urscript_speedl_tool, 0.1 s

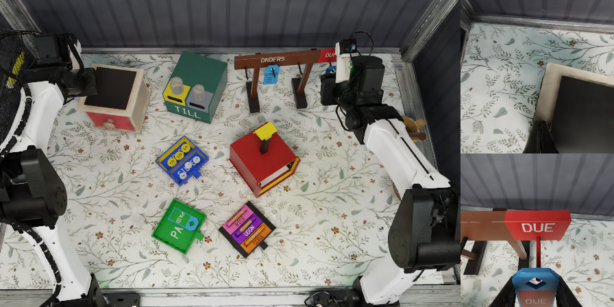R 264 745 529, -9 57 81, 99 1 11, 36. L -379 804 550, -7 83 56, 99 1 12, 0. Camera 928, 1 92 40, 100 -1 0

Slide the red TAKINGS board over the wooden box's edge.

speedl(in_tool([-0.004, -0.001, 0.029, 0.00, 0.14, 0.07]), a=5) # right
rq_move(167) # right
speedl(in_tool([0.000, 0.000, 0.000, 0.00, 0.00, 0.00]), a=5) # left
rq_move(255) # left
